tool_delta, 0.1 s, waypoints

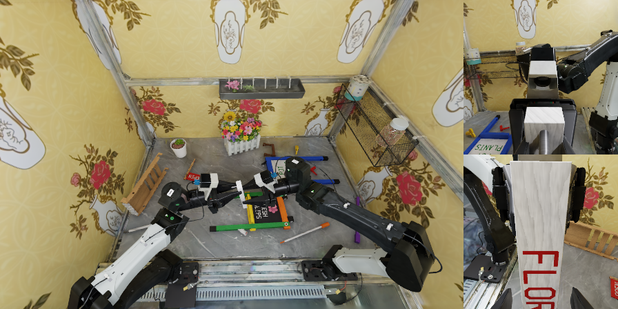R 37 581 317, -98 15 -15, -16 -9 98, 49. L 7 525 306, 98 -16 15, 16 9 -98, 25. Camera 889, -1 76 65, 100 1 0

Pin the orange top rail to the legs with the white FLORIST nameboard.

R500500500501500500460 L501501500499500500475
